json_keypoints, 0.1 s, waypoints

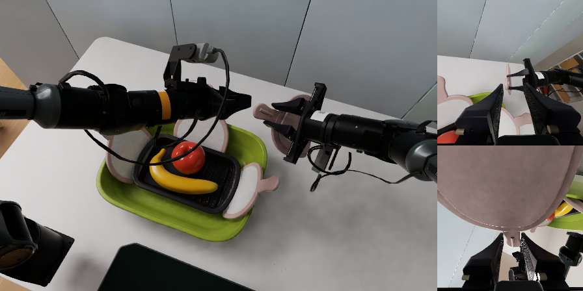R 391 -44 182, 24 88 -42, -93 8 -35, 34. L 355 28 250, 62 -68 -40, -36 -69 62, 37. Camera 24 -58 700, 44 17 -88, 35 -94 0
{"right": {"points": [363.2, -149.1, 232.8, 416.5, -46.1, 191.8, 366.5, -41.7, 173.0]}, "left": {"points": [280.8, 109.3, 297.8, 344.4, 8.1, 267.8, 365.0, 47.3, 232.6]}}

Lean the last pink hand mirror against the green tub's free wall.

{"right": {"points": [364.7, -144.8, 248.5, 405.2, -38.5, 208.9, 386.8, -36.1, 201.5]}, "left": {"points": [279.2, 108.5, 293.4, 342.6, 7.5, 262.4, 362.5, 46.2, 227.4]}}
